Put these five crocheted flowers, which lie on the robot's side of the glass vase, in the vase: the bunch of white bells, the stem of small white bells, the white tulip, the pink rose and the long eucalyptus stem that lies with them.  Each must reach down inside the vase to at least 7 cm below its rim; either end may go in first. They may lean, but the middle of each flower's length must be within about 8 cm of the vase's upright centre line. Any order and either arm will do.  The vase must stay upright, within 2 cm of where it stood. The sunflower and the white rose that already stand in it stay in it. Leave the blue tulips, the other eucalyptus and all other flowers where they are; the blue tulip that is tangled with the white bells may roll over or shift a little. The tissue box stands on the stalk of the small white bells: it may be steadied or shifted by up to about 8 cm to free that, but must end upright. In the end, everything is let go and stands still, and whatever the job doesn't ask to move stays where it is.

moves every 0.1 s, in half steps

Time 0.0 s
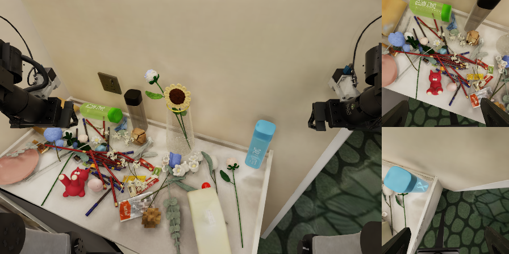C547 R590601348502589546600499497092 L411603350500589546600500501092

R487502506508494503495 L525516495496498498489
R472502511515488506495 L548534488494496497489
R460502513521482509500 L567544482493494495495
R463498506515484508500 L544520485498490498500
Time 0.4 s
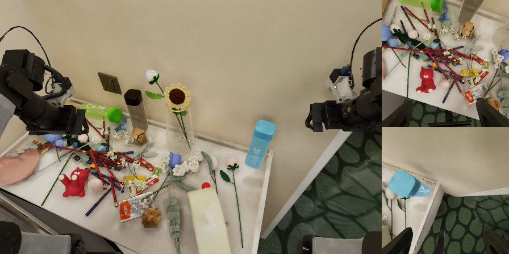C547 R588602349500586551600500499088 L418609349502591541600498499082

R461500507515482508495 L542518487500488498490
R458502513519480508495 L550526486500486498490
R450504514521476511500 L565538482497488496495
R461500505513480510500 L540522487499486496500
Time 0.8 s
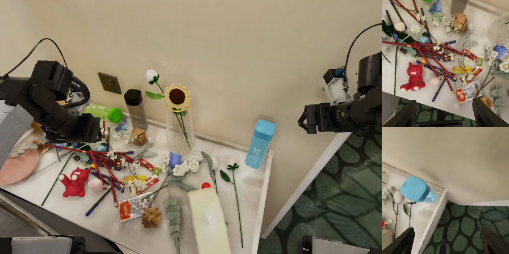C547 R583602351494580559600503506083 L428615346503593538600497500072

R459500507515478508495 L540522489499484496489
R454500512519476508495 L550526488499486496489
R448502512521474509500 L564536484497488496495
R446502510523472511495 L564538484497484496489
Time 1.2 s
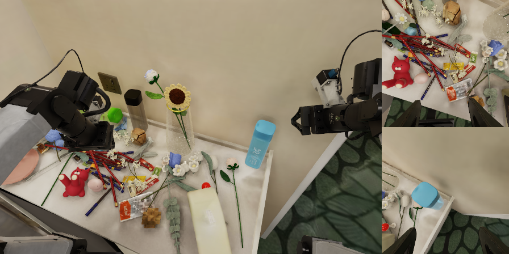C547 R577602354485573567599506516078 L438621343503594533600496503059

R446502510523472511495 L564540484497482494489
R444504509521472511500 L564542484495482493495
R457502505513478508500 L539528491497484496500
R457502505513478508494 L541530493496484498489
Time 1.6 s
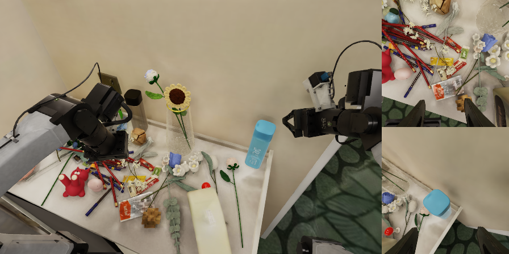C547 R572603356476565572596508525074 L447627340504595530600493507051

R455500509519476506494 L551538492496486498489
R449500508523474509500 L566548486492488497495
R460502501515480506500 L543536491494488497500
R460502501513478508495 L543534493494486497490
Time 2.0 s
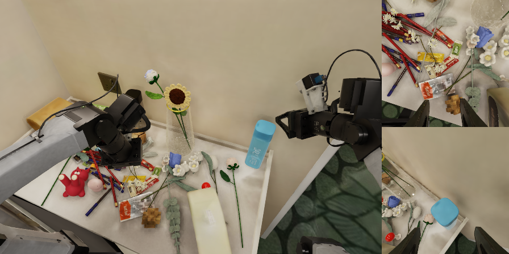C547 R566603358467556576594507535067 L457634338505596527599492511038

R457500507517478508495 L552538490495486495490
R451502508521474509500 L564550486493488495495
R445506505521474509495 L562560484492488497495
R445506503519474510495 L560562485492488497495
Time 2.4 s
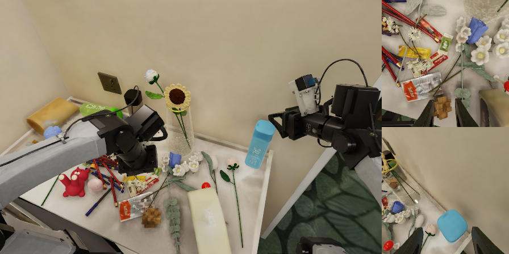C547 R560604361458545579589505545061 L467641336506597524598490515027

R449506502517474510500 L554560485492488497500
R462504499511480507500 L538544489494488497500
R466504498509482507495 L529538490494490497500
R468502498509484507495 L527536491496492498500
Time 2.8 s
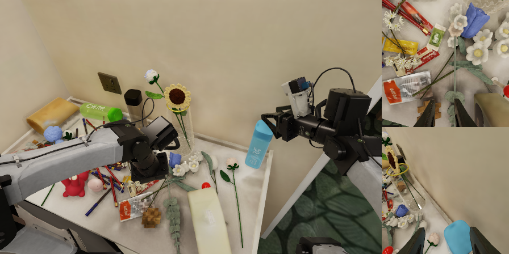C547 R556604362451537579586504551057 L473648335506597521598489519026

R470504498509484507500 L526538489496496500500
R472504497507486505500 L522534489494496499500
R476504497505488505500 L519528492
R478504497503488504500 L519524492
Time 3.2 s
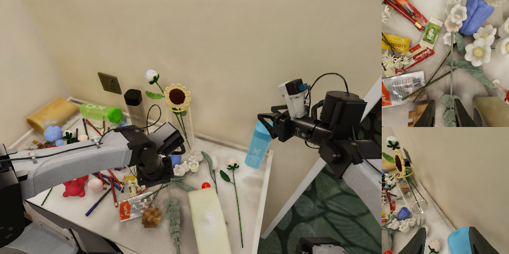C547 R553604363446532578583502556055 L476653334506598520597490521026

R480504498503490504500 L517522490
R480506498503490504500 L515522490
R480508498501490504500 L515520492496498498500
R482508498502490502500 L515520492
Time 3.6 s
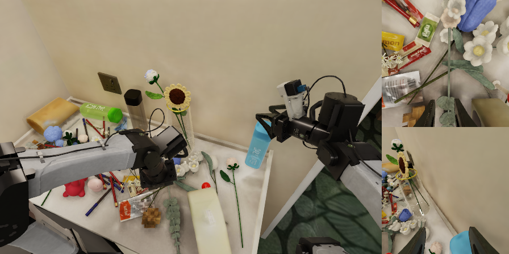C547 R552604363444529578582502558055 L478655334506598520597489522026

R484506498502492502500 L511516493
R488506499500492502500 L509512493
R490508499498494502500 L507510493
R490506499500494502500 L509508493
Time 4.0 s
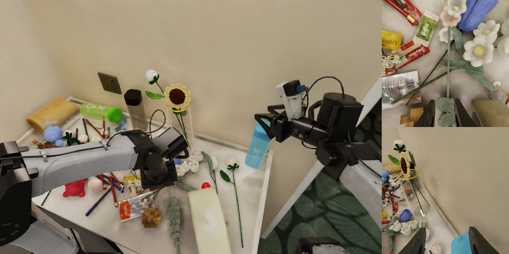C547 R551604363443528577581502559055 L478656334506598519597489523026

R490506499 L507508493
R492506497 L505506495
R494504497 L502504496
hold
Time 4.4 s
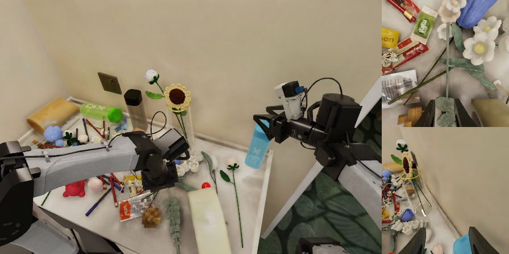C547 R550605363441528576580502561055 L479657333507598519597489523026

hold
hold
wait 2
L506514499500504500500
L513528496
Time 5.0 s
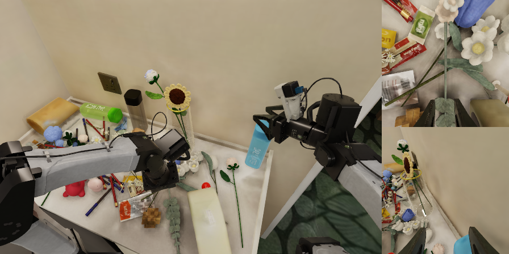C547 R550604363441528576579502561055 L480658333508598519597488522026

L508540497
L504542500
L500526502
L500524504
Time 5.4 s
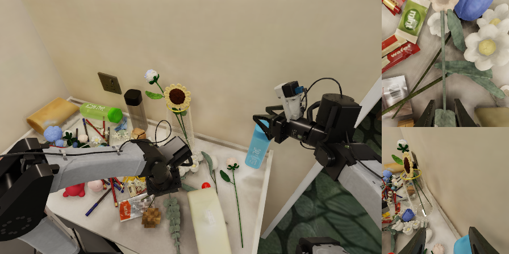C547 R550605363441528576579502561055 L481665333508598518597489521026

L501522506
L499526506
L496518503
L496514503
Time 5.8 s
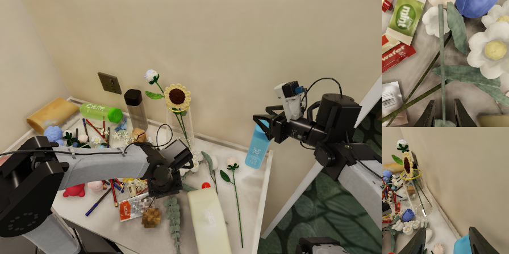C547 R550605363441528576579502561055 L482668333507598518597489521026

L497512506
L497516506
L497518506
L497518508
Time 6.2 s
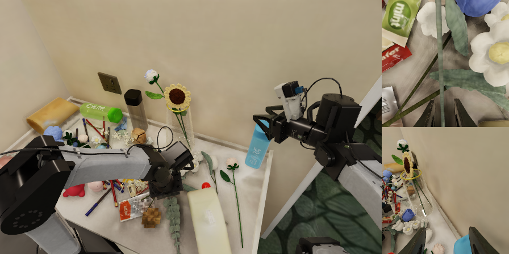C547 R550605363441528576579502561055 L482671334508598518597488521026

L495512505
L493506505
L495500505
L495500505
L497500506
L495500505
L498500504
L498498504
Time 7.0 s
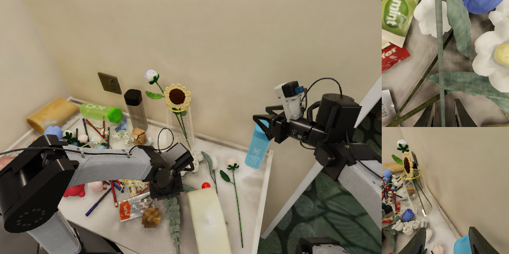C547 R550605363441528576579502561055 L482672334508598518597489521026

L498498504
L498498504
hold
L500498502500502500474
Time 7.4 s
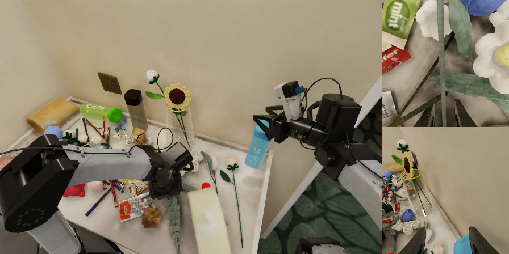C547 R550605363441528576579502561055 L482672334507598518597489520016

L500498500500502500474
L502498500500502500494
hold
hold
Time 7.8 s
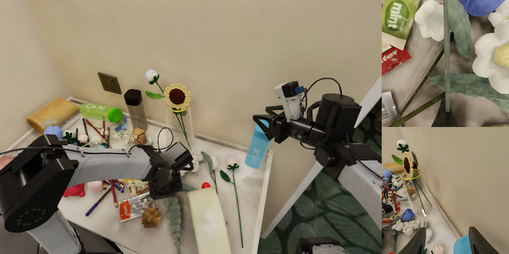C547 R550605363441528576579502561055 L482672334507598518597489520000

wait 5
L500468500502500500500
L496436500504500500500
L503392506519504496500
L514356518533506490500
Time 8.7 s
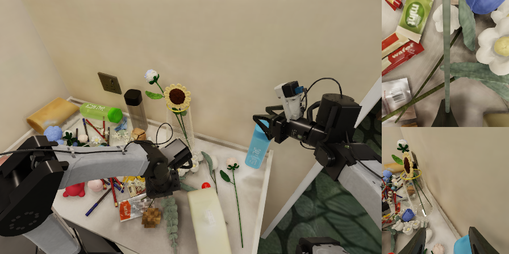C547 R550605363441528576579502561055 L480665333504598517598492519000

L516344532546508489500
L514350536551510492500
L507360541553510496500
L503364545555512499500
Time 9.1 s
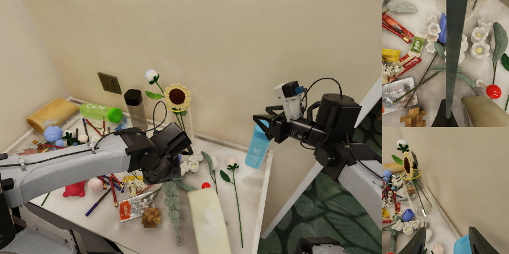C547 R550605363441528576579502561055 L482644337511592537598484512000

L502362547557512499500
L500360546559512499500
L498358546561512499500
L498356546561512499500
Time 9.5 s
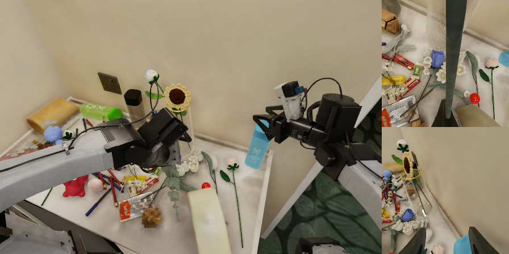C547 R550605363441528576579502561055 L483626344515580558598481500000

L499352544561512499500
L499352542559512499500
L497350540558512501500
L495352538558510501500
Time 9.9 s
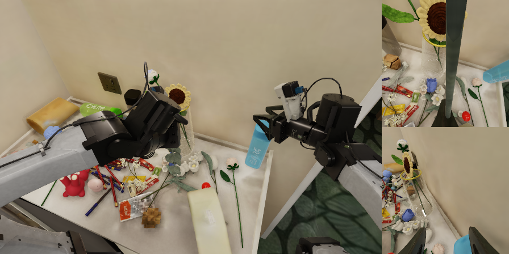C547 R550605363441528576579502561055 L485610351521563574597480489000

L491352537558510501500
L488354535556508503500
L484354534556508503500
L482352534554508503500
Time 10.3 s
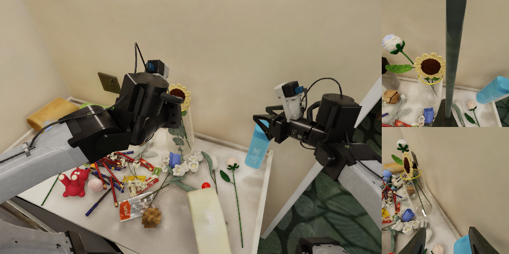C547 R550605363441528576579502561055 L488588358529537588596484476000

L482354530554508505500
L487354527554510503500
L491358525552512502500
L495364526550514504500
